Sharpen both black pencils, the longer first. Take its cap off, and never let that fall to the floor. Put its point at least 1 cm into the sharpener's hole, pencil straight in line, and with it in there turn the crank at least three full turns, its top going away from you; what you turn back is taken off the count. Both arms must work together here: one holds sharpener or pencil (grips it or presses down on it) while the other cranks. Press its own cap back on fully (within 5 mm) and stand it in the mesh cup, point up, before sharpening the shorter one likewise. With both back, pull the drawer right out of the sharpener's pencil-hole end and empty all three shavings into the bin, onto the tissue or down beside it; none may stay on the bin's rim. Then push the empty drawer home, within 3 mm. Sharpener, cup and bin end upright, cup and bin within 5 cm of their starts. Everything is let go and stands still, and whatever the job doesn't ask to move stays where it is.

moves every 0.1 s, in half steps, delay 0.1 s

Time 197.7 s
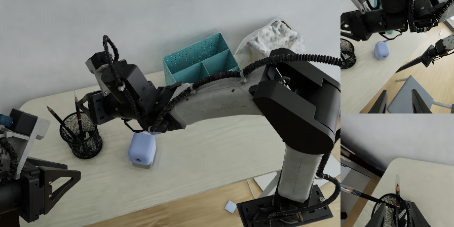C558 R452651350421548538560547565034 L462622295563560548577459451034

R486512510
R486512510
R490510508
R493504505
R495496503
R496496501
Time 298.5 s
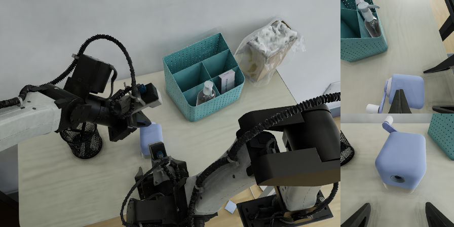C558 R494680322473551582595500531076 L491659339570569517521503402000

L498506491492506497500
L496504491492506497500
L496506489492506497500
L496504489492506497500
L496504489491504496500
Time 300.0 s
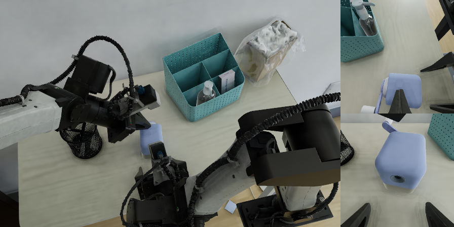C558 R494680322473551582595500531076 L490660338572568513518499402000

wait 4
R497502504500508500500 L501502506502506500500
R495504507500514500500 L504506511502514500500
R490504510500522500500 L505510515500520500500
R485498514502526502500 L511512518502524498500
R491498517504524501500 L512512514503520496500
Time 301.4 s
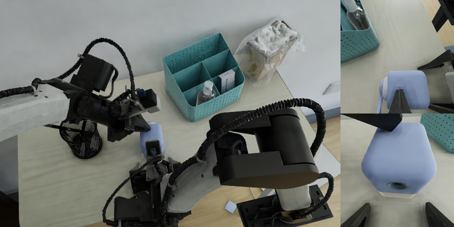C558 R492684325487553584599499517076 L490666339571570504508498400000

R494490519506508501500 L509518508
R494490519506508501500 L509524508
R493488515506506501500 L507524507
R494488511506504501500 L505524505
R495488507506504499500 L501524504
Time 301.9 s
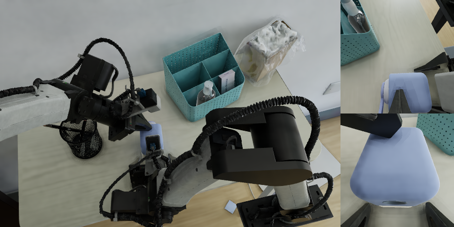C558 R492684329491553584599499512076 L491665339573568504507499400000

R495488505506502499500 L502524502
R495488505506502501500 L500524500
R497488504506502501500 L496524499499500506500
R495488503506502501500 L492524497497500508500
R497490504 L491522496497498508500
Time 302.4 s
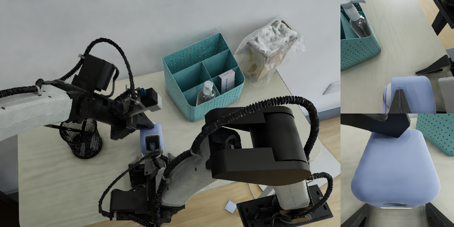C558 R492684329491552585599499511076 L492665341575566504505500400000

R498494502 L491522494496498509500
L491522494494498509500
L491522494494498509500
L491522496494498509500
L491522496495498507500
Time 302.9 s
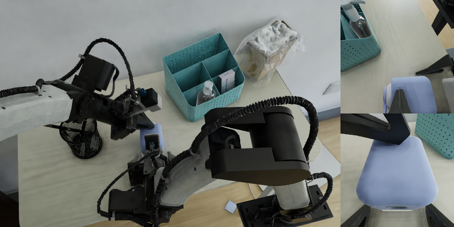C558 R492683330492550586599499510076 L492665341576565504505501400000

L491520496497498508500
R498502500500500500495 L491520496497496508500
R498502500500500500495 L491522494494496509500
R500502500500500500491 L489522494494496509500
R500500498500500500491 L489522494494496509500
R500500498500500500491 L489522494494496509500
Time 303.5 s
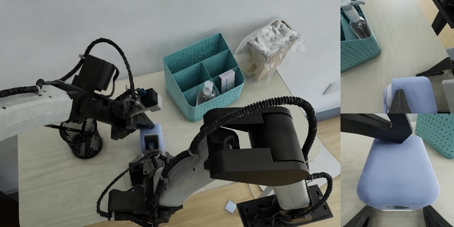C558 R492683330492550586599499510067 L492665341576565504504501400000

R500500500500500500491 L489522494494496509500
R500500500500500500491 L489522494494496509500
R500500500500500500491 L489522496494496509500
R500500500500500500491 L489522494494496509500
R500500500500500500491 L489522494494496509500
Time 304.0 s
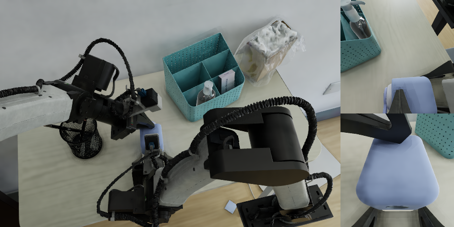C558 R492683330492550586599499510055 L492665341576565504504501400000

R500500500500500500495 L489522494494496509500
R500500500500500500495 L489522496494496509500
R500500500500500500495 L489522496494496509500
R500500500500500500506 L489522494494496509500
R500500490 L489522494494496509500
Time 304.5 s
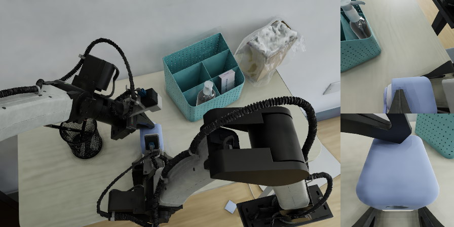C558 R492683330492550586599499510055 L492665341576565504504501400000

R501498482500498500500 L489522494494496509500
R503500472 L489522494494496509500
R505500460 L489522494494496509500
R504500454 L489522496494496509500
R509500451 L489522496494496509500
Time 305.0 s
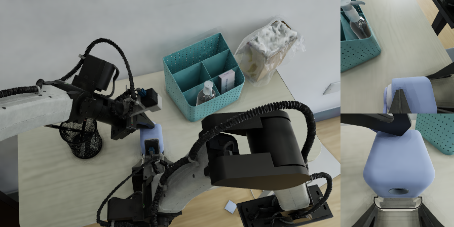C558 R492683327491551586599499510055 L492665341576565504504501400000

R511500449 L489522494494496509500
R511500449 L489522494494496509500
R510500465 L489522494494496509500
R510500469 L489522494494496509500
R513500472 L489522494494496509500
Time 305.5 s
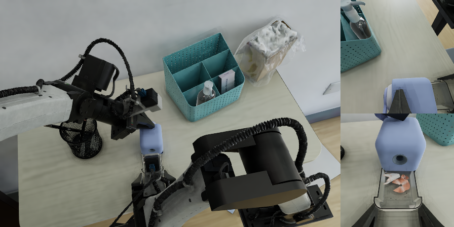C558 R492683317490550586599500511055 L492665341576565504504502400000

R514500470 L489520496494496509500
R515500474 L489520496494496509500
R516490479497502493500 L489520496494496509500
R518480479497502493500 L489520496494496509500
R515484483497502493500 L489520496494496509500
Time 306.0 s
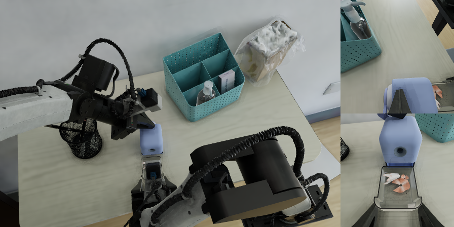C558 R492681313490549587599501511055 L493665341576565504504502400000

R515490486497500493500 L489520496494496509500
R514494492495502495500 L489520494494496509500
R513496494495502495500 L489520494494496509500
R511498494495500495500 L489520494494496509500
R509498494495500495500 L489520496494496509500
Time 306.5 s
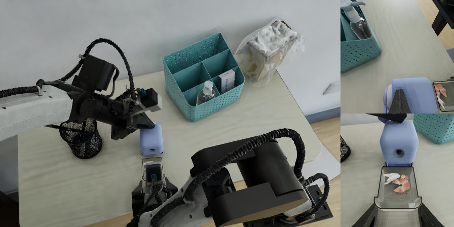C558 R493680311491548587599500510055 L493665341576565504504502400000

R507498493 L489520496494496509500
R507496495 L489520496494496509500
R503494496 L489520496494496509500
R500494498 L489520494494496509500
R500494500 L489520494494496509500
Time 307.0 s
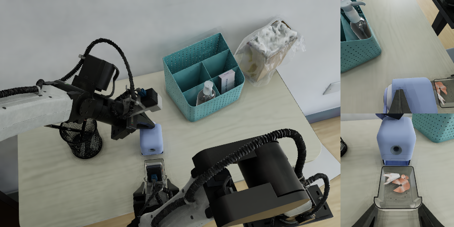C558 R494680311492550586599498510055 L493665341576565504504502400000

L489520494494496509500
L489520496494496509500
L489520496494496509500
L489520496494496509500
R502474500 L489520494494496509500
R502448498 L489520494494496509500
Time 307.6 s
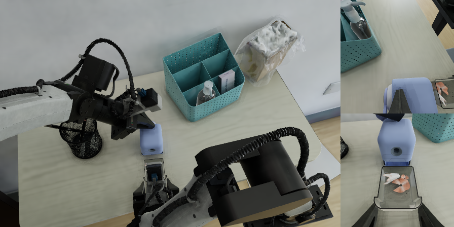C558 R494680311492551586599499510055 L493665341576565504504502400000

R508414501500502502500 L489520494494496509500
R509392506497504504500 L489520494494496509500
R531390530494514511500 L489520496494496509500
R553398555489522516500 L489520496494496509500
R575414579486528520500 L489520496494496509500
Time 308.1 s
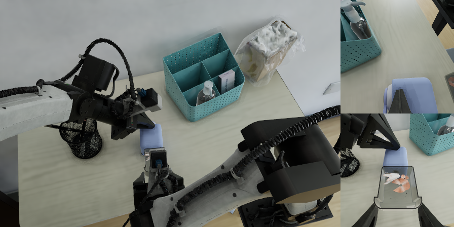C558 R495662311490553584599506509055 L493665341576565504504502400000

R590430596484532519500 L489520494494496509500
R592442596483530517500 L489520494494496509500
R585448593483528515500 L489520494494496509500
R577448591483524515500 L489520496494496509500
R573450591481522515500 L489520496494496509500
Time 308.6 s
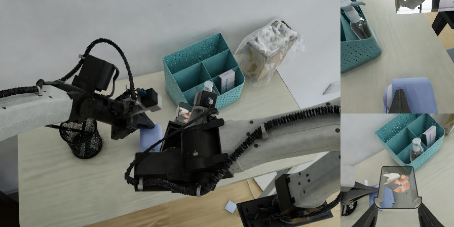C558 R513643331498560580595526483055 L493665341576565504504502400000

R566450592481518517500 L489520496494496509500
R554446591482516521500 L489520494494496509500
R542436593483514527500 L489520494494496509500
R531424599486512532500 L489520494494496509500
R528418603488510534500 L489520496494496509500
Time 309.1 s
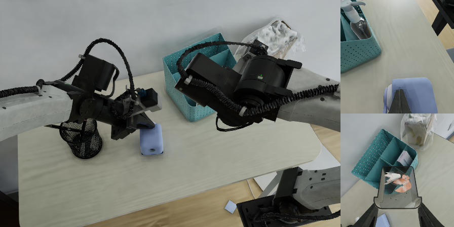C558 R532634347509569571587530460055 L493665341576565504504502400000

R527418607489510537500 L489520496494496509500
R518430599492506533500 L489520496494496509500
R512450590491502527500 L489520494494496509500
R509464581489500524500 L489520494494496509500
R499472563492498519500 L489520494494496509500
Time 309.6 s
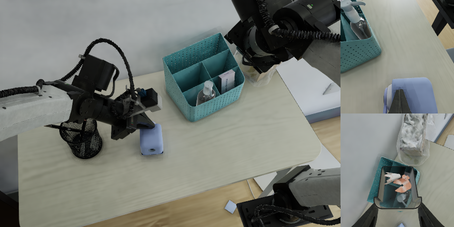C558 R545619365507576564571541443055 L493665341576565504504502400000

R504470568494502521500 L489520496494496509500
R511470573494506523500 L489520496494496509500
R524466590493512525500 L489520496494496509500
R515476574498508520500 L489520494494496509500
R513484574496506522500 L489520494494496509500
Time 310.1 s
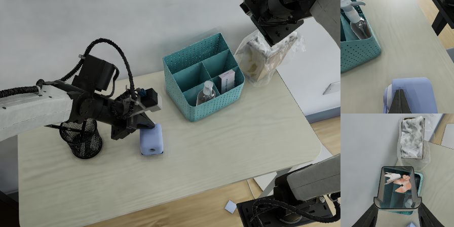C558 R553613376504582557559544433055 L493665341576565504504502400000

R518490579493510525500 L489520494494496509500
R524488590495514528500 L489520496494496509500
R526514590495518530500 L489520496494496509500
R521534583492520533500 L489520494494496509500
R513534574495518530500 L489520494494496509500
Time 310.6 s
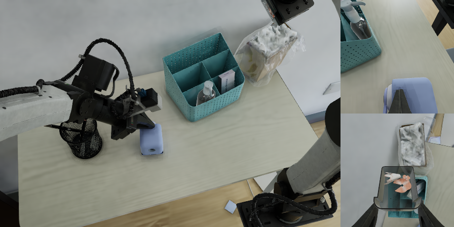C558 R559613386500587550547544423055 L493665341576565504504502400000

R507540572497518528500 L489520494494496509500
R500544565501518527500 L489520496494496509500
R503544564504518525500 L489520496494496509500
R504546566504518523500 L489520496494496509500
R502544565505514519500 L489520494494496509500
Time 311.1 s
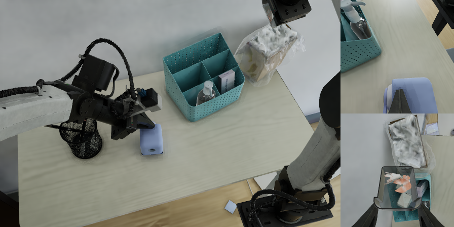C558 R562621391495590543532542415055 L493665341576565504504502400000

R501542563505512517500 L489520494494496509500
R501536559507510516500 L489520496494496509500
R504534558507510516500 L489520496494496509500
R504532558508508514500 L489520496494496509500
R502532557508508514500 L491520494494496509500
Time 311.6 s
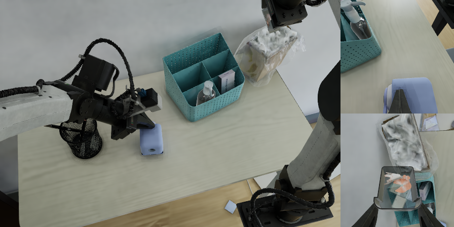C558 R563626393493591540525541412055 L493665341576565504504502400000

R502534555508508514500 L491520494494496509500
R502534553508508514500 L489520496494496509500
R503528551508506512500 L489520496494496509500
R501522551508504510500 L489520496494496509500
R501518549509504508500 L489520494494496509500
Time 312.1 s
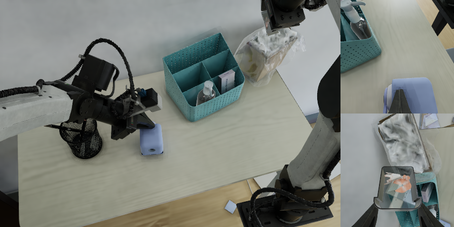C558 R563629395491591539521540411055 L493665341576565504504502400000

R501516547509504508500 L489520496494496509500
R501516547509504508500 L489520496494496509500
R501514547509502508500 L489520496494496509500
R502510543509502506500 L489520494494496509500
R500500533511502504500 L489520494494496509500
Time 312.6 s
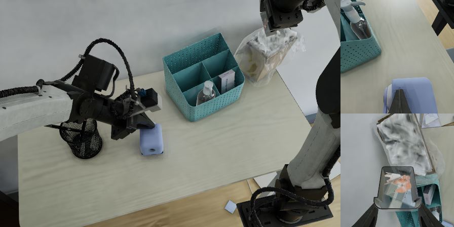C558 R564632397490592539519540410055 L493665341576565504504502400000

R498490524512500502500 L489520494494496509500
R497490514508500501500 L489520496494496509500
R499494504 L489520496494496509500
L489520496494496509500
L489520494494496509500
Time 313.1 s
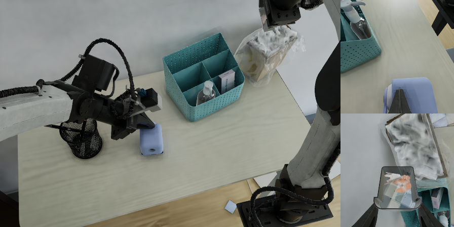C558 R564632401488590543518544412055 L493665341576565504504502400000

L489520494494496509500
L489520494494496509500
L489520496494496509500
L489520496494496509500
R507498497501500508500 L489520496494496509500
R511498496501500518500 L489520494494496509500
R519498495502500533500 L489520494494496509500
R520498493503498541500 L489520494494496509500
R513496494505496550500 L489520496494496509500
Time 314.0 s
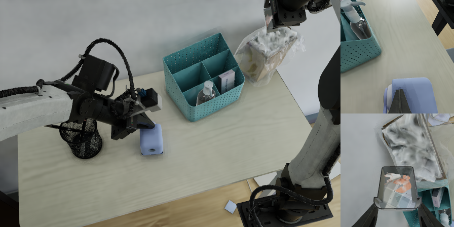C558 R567633401481588543511545411055 L493665341576565504504502400000

R505490495509492552500 L489520496494496509500
R498488498510488555500 L489520496494496509500
R496488497510488555500 L489520496494496509500
R494490499510488555500 L489520494494496509500
R494500501508488554500 L489520494494496509500
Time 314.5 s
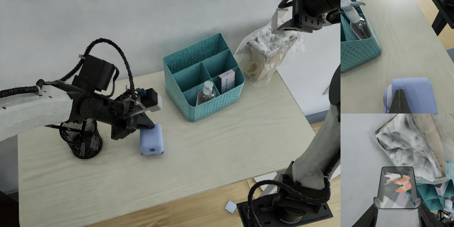C558 R574631400457577546493548413055 L493665341576565504504502400000

R494506501506488554500 L489520494494496509500
R493508503505488552500 L489520494494496509500
R494504501505488550500 L489520496494496509500
R494500499507488550500 L489520496494496509500
R494500497507490550500 L489520496494496509500
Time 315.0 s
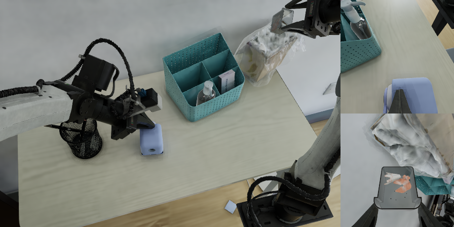C558 R577632401436560548480547414055 L493665341576565504504502400000

R495500493505492550500 L489520494494496509500
R495502493503492551500 L489520494494496509500
R497504493503492551500 L489520494494496509500
R499504494503492551500 L489520496494496509500
R498502491502494553500 L489520496494496509500
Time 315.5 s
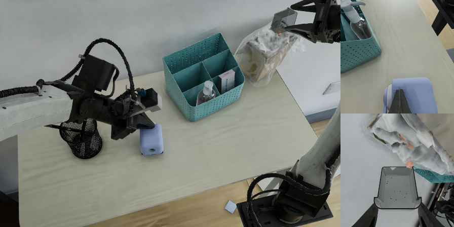C558 R579633401424543549470545416055 L493665341576565504504502400000

R498496489502494555500 L489520496494496509500
R500490490502496555500 L489520494494496509500
R498488491502496543500 L489520494494496509500
R499480494519496530500 L489520494494496509500
R499474494535496519500 L489520496494496509500
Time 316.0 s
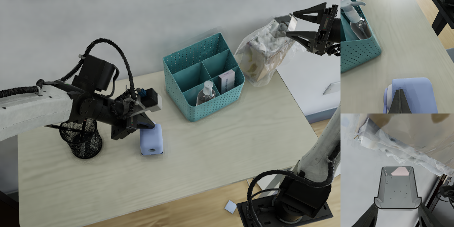C558 R581637400415521547462537415055 L493665341576565504504502400000

R499476496530498516500 L489520496494496509500
R498482498516500515500 L489520496494496509500
R496482497506502513500 L489520494494496509500
R498480500502502513500 L489520494494496509500
R498484500499502514500 L489520494494496509500
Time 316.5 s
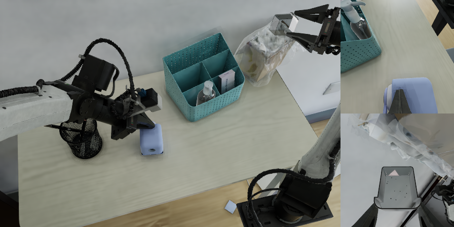C558 R582636400413513547464548420055 L493665341576565504504502400000

R498484500497502514500 L489520494494496509500
R498490500495502513500 L489520496494496509500
R498494498494502511500 L489520496494496509500
R498496498495502507500 L489520496494496509500
L489520494494496509500
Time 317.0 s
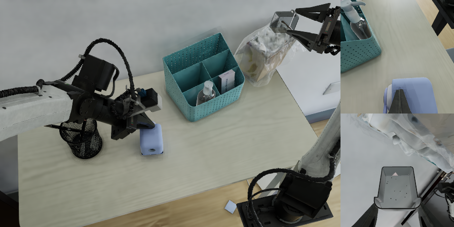C558 R581634400413508548461547421055 L493665341576565504504502400000

L489520494494496509500
L489520494494496509500
L489520496494496509500
L489520496494496509500
L489520496494496509500
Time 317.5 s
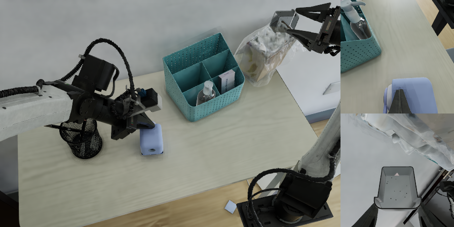C558 R581633400413507548460545420055 L493665341576565504504502400000

L489520494494496509500
L489520494494496509500
L489520494494496509500
L489520496494496509500
R500496498 L489520496494496509500
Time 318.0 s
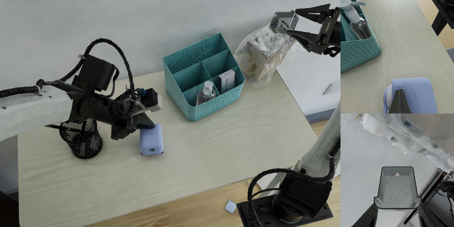C558 R581634400413507548459544420055 L493665341576565504504502400000

R498494498 L489520496494496509500
R498494498 L489520494494496509500
R496484499493500495500 L491520494494496509500
R492474499487500492500 L489520494494496509500
R486464499482500478500 L489520496494496509500
R481464505478500467500 L489520496494496509500
R479480506477502457500 L489520496494496509500
